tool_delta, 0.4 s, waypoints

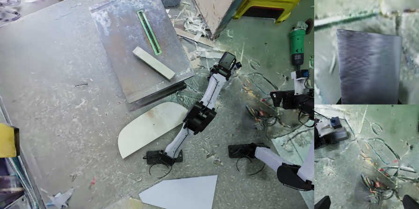R 534 774 122, -2 89 45, 100 -1 8, 95. L 364 1054 269, 35 92 15, 39 1 -92, 43. Camera 1072, 0 100 10, 100 0 0

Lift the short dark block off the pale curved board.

R500500500 L498499509498502501528
